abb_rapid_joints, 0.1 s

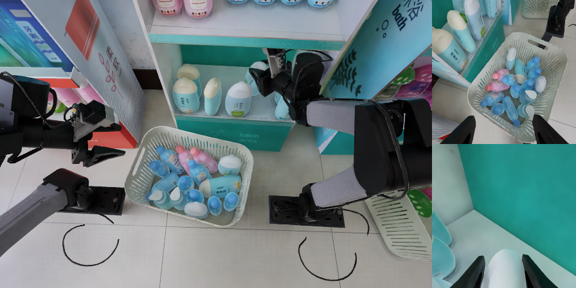R joints 11 88 35 34 -24 -12, 398 -166 344, 76 57 -31, 61 -79 4, 44. L joints -19 34 45 -66 39 41, 111 178 405, 23 -73 -64, -95 -32 2, 64. Camera -99 -64 905, 39 2 -92, 5 -100 0
T_ROB_R: MoveAbsJ [11.5,88.4,34.9,33.6,-23.7,-11.9], vmax, fine, tool0;
T_ROB_R: g_MoveTo 44.0;
T_ROB_L: MoveAbsJ [-18.8,34.1,45.3,-65.7,38.6,40.7], vmax, fine, tool0;
T_ROB_L: g_MoveTo 64.4;

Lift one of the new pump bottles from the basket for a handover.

T_ROB_R: MoveAbsJ [15.0,83.9,29.7,46.3,-12.7,-10.0], vmax, fine, tool0;
T_ROB_R: g_MoveTo 0.0;
T_ROB_L: MoveAbsJ [-26.5,40.3,43.1,-61.8,39.6,47.8], vmax, fine, tool0;
T_ROB_L: g_MoveTo 53.9;
